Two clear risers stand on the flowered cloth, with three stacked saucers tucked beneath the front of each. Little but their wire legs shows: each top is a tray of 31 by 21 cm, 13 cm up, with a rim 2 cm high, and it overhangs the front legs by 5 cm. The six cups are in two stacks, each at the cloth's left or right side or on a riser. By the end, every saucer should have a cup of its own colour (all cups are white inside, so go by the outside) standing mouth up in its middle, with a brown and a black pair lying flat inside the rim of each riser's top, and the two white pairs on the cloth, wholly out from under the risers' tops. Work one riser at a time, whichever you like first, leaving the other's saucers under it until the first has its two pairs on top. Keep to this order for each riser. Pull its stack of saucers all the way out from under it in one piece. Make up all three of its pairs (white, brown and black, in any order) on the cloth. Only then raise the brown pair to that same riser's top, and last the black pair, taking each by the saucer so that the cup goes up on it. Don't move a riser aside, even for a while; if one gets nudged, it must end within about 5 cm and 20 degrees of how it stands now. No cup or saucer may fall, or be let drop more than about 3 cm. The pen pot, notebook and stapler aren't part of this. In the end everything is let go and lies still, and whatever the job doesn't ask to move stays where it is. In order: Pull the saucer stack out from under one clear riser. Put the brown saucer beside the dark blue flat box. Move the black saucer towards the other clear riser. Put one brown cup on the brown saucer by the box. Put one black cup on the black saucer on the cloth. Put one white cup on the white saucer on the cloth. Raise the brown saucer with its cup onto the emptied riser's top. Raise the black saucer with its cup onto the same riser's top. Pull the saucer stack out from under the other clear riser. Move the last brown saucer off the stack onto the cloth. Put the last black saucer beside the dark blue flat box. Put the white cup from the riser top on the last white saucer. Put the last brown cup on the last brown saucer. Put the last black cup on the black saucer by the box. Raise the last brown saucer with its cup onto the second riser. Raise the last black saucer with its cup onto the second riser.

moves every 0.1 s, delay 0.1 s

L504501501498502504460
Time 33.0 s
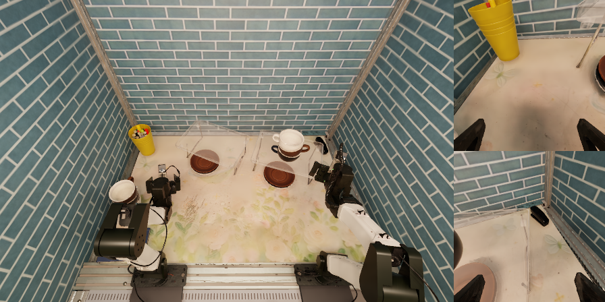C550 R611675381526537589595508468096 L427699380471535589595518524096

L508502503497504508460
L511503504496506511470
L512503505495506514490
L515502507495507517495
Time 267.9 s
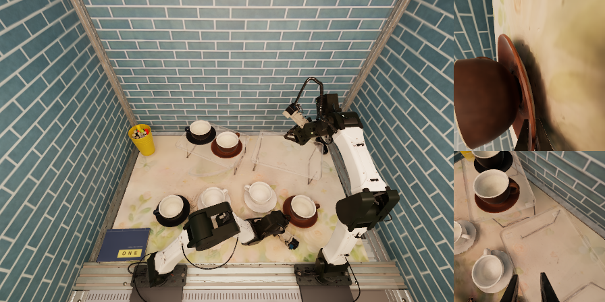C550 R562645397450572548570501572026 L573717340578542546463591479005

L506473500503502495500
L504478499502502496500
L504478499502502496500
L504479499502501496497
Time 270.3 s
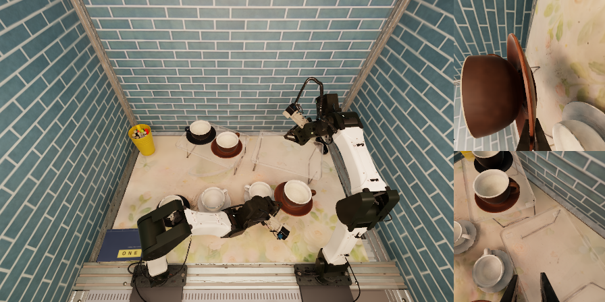C550 R562645397450572548570501572026 L555684341581536547469593482004

L484461518503496493497
L493467512504498493497
L498469508504499492497
L501465507505500490497
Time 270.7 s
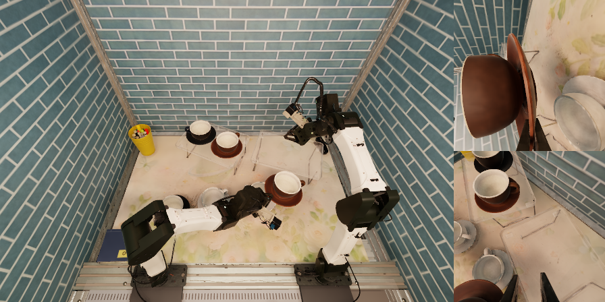C550 R562645397450572548570501572026 L547681346576542550465591478004

L502458509506499488497
L502453511507499486497
L502451512508499486497
L504451512508499486497
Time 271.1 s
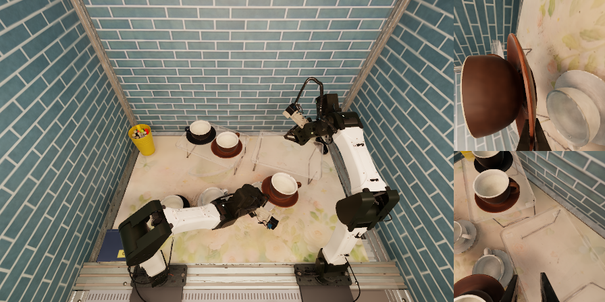C550 R562645397450572548570501572026 L544682347574546549462589475004

L506453510509499486497
L509455508509499486497
L511455507509500486497
L511454507509500485497
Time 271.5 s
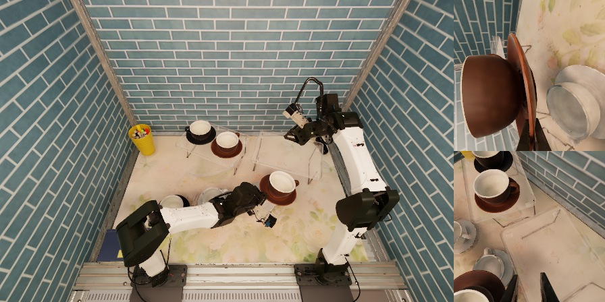C550 R562645397450572548570501572026 L542682348573546550461589474004

L511454507509500485497
L511453507509500485497
L511455507509500485497
L511458507508500486497
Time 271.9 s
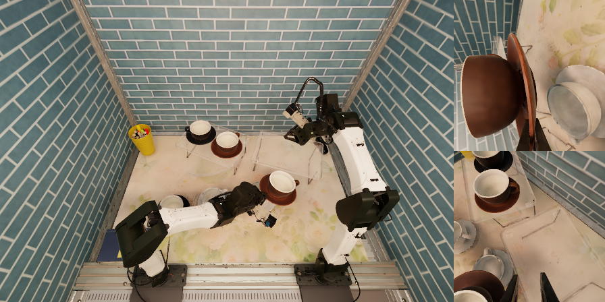C550 R562645397450572548570501572026 L542681348574545550462589475004

L512463507507500487497
L510469507506500489497
L508476505505500491497
L505484504504499493497
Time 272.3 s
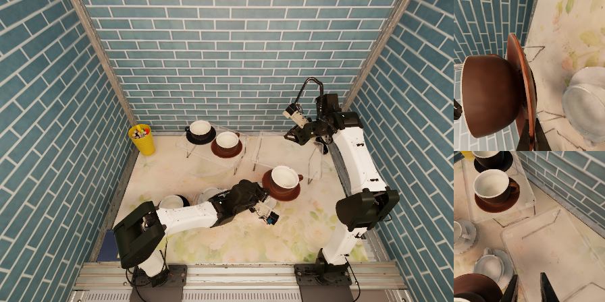C550 R562645397450572548570501572026 L544674349577538552469593479004

L503491502502499496497
L502496501
hold
hold
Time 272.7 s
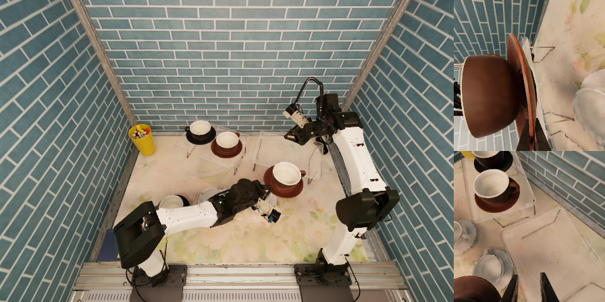C550 R562645397450572548570501572026 L545671349579532553473595482004

hold
hold
L492498512499498501497
L483495524498497502497
L481494527498496503497
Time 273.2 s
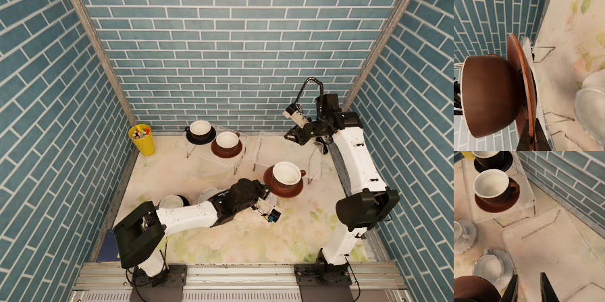C550 R562645397450572548570501572026 L545669351579532553475595481004

L474496531498494504497
L472501528498494505497
L474505523498496505497
L476508527498495505497
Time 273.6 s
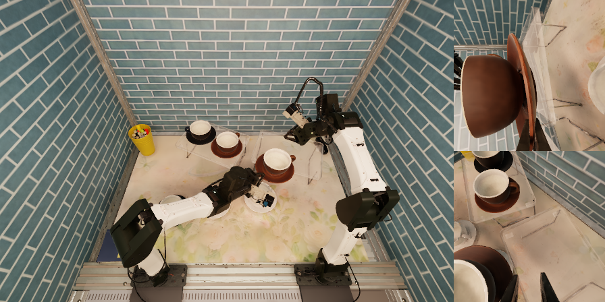C550 R562645397450572548570501572026 L537666363574531560477595479004

L478508531498494505497
L483508530497494505497
L491510535497494505497
L499517539496493506497
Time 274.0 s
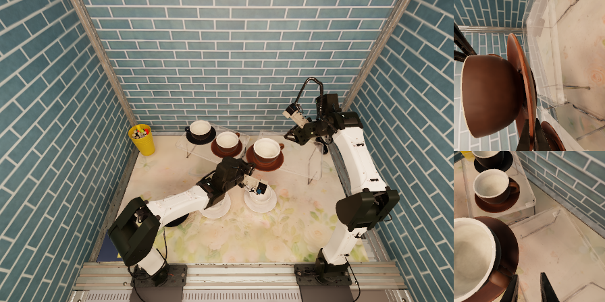C550 R562645397450572548570501572026 L530662373568529567480596479004

L503526536494494507497
L507531536493494508497
L509532537492494508497
L510529535493494507497
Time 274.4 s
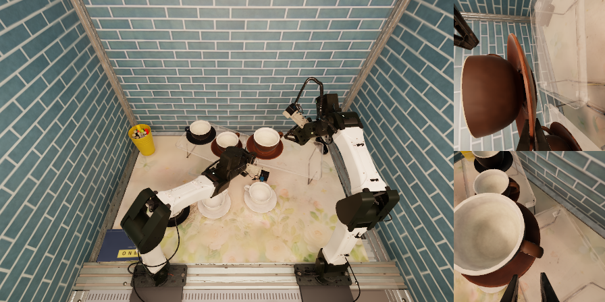C550 R562645397450572548570501572026 L533661386564529572482596478004

L515531533494495506497
L517534528494496506497
L520537525494497506497
L513536515493498506497
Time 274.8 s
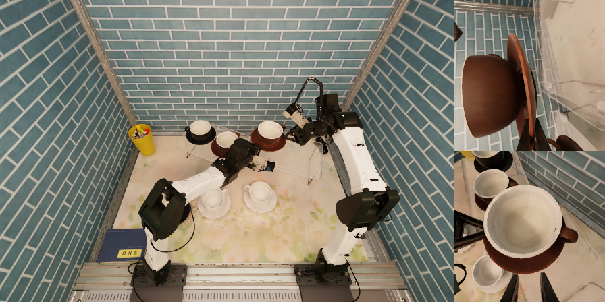C550 R562645397450572548570501572026 L540662397561528574483596478004

L511536510493499506497
L510533508494500506497
L512530509495500505497
L512530507495500505497
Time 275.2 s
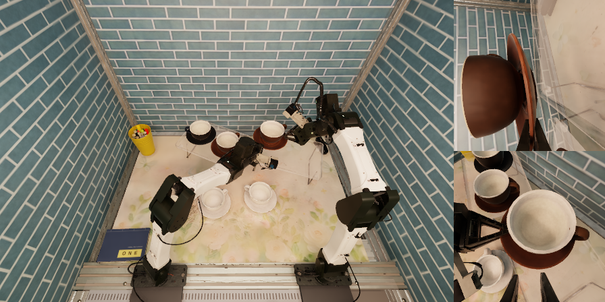C550 R562645397450572548570501572026 L543666401560530575482595476004

L511530505495500505497
L510530504495501506497
L510530503494501506497
L509530503494501506497
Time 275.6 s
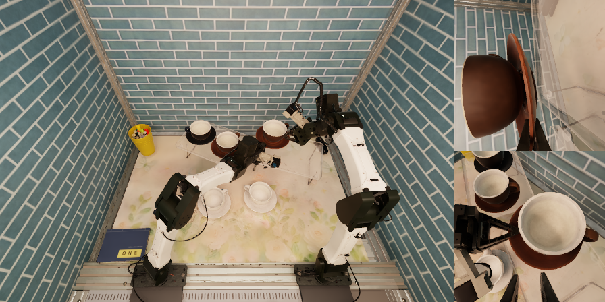C550 R562645397450572548570501572026 L545667403560529575482596476004

L508531503494501506497
L507531501494501506497
L505531499494501506497
L503530498494501506497
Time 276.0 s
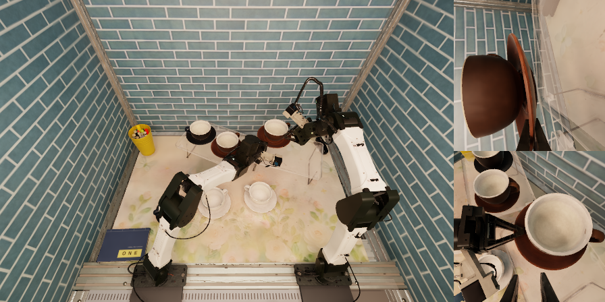C550 R562645397450572548570501572026 L547667404560530574482595476004

L503528497495501505497
L503527497495501505497
L503527497495501505497
L502526498495500505497
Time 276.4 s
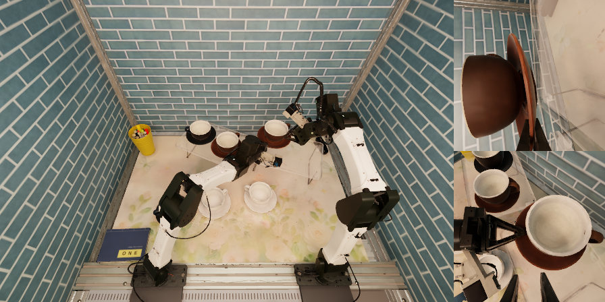C550 R562645397450572548570501572026 L547669404560530574481595476004

L501521498496500504497
L499513499497500503497
L498503500
L498497501
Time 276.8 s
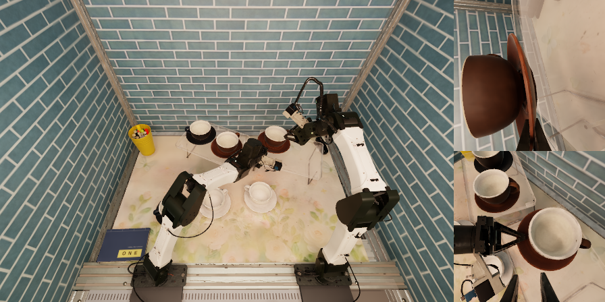C550 R562645397450572548570501572026 L548676403559537572477593471004

L499495501
L499495501
L500498501
L501502501500500500497
L502506501500500501497
L502510501
L501517501
L501524500
L499531499498501503497
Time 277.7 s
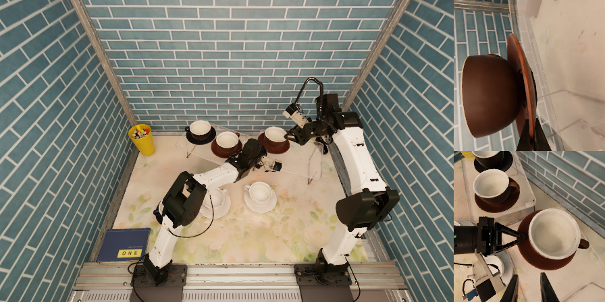C550 R562645397450572548570501572026 L548677404558537572477593471004

L497536497496501505497
L494546493493501508497
L492554490490501510497
L491555489489501511497
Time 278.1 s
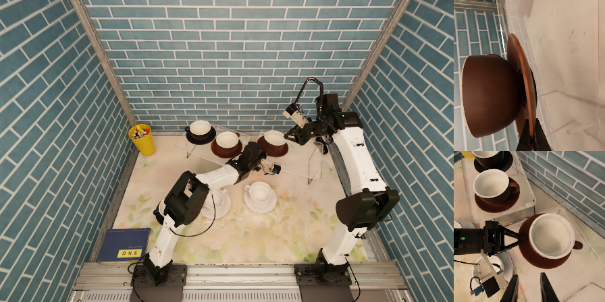C550 R562645397450572548570501572026 L548683403558541571474591469004

L490554489489501512497
L490557488488501512497
L490557488488501512515
L490557488488501512515
L489557488488501512512
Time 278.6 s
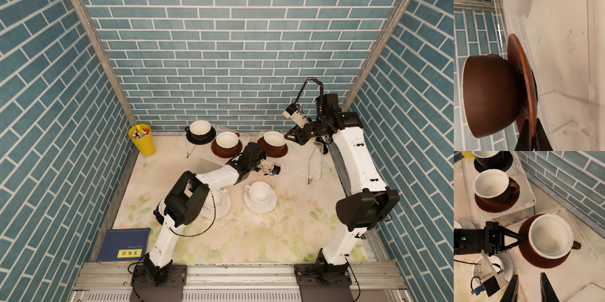C550 R562645397450572548570501572026 L548683403558540571475592469012

L489559488487500513500
L489558488487500513500
L489557488487500513500
L487560484480501518500
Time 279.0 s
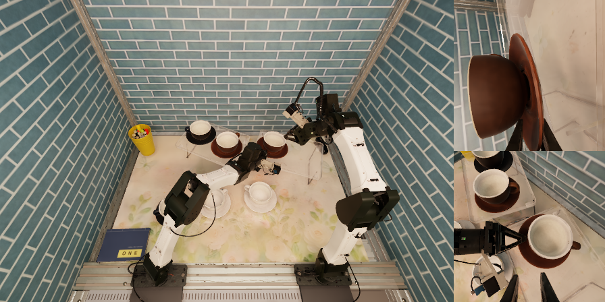C550 R562645397450572548570501572026 L548682404558539572476592470017

L485563480473502523500
L484564478469501526500
L483563476467502526500
L480561473467501526500
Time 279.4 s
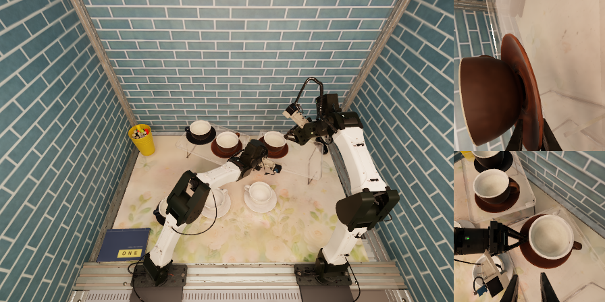C550 R562645397450572548570501572026 L549684404554551567468586461017

L478559472467501526500
L480554473469501524500
L480550474470501523500
L480547472474501519500
